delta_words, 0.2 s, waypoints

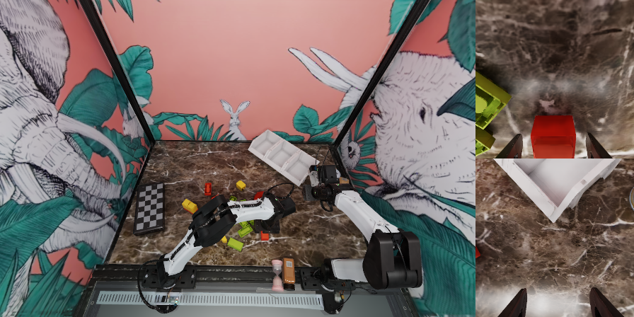R 341 778 437, -2 88 48, 100 0 5, 57. L 133 879 298, -1 100 0, 100 1 -2, 56. Camera 894, 1 77 63, 100 -1 0

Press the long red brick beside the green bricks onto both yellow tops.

R down 1 near 1 tipaway 0 close 1 L left 1 down 1 near 1 close 43
